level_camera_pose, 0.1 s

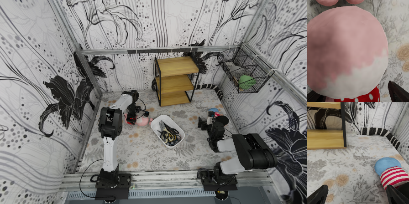R 359 768 490, 4 28 96, 100 -8 -2, 89. L -159 807 521, 5 100 -5, -21 -3 -98, 89. Camera 874, -2 76 65, 100 3 0
R590692372504528596600492498089 L460702380505600495479497402089

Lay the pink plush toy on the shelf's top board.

L461707382506600498481499402089
